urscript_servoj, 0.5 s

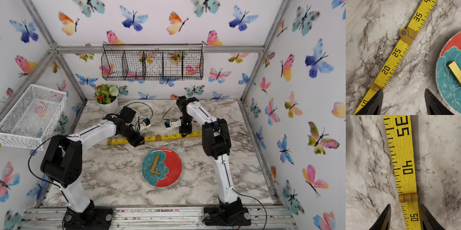R joints 20 136 118 -71 -5 -68, 426 -132 47, -4 9 -100, 100 -3 -4, 40. L joints -23 105 74 -38 13 27, 362 112 88, 23 -33 -92, -80 -60 2, 63. Camera -121 -63 884, 63 -1 -77, -1 -100 0
servoj([0.3576, 2.3780, 2.0541, -1.2438, -0.0818, -1.1826]) # right
rq_move(145) # right
servoj([-0.4068, 1.8268, 1.2876, -0.6683, 0.2268, 0.4712]) # left
rq_move(83) # left

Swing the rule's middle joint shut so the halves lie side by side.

servoj([0.4277, 2.1100, 1.6575, -0.9283, 0.0080, -0.1377]) # right
rq_move(240) # right
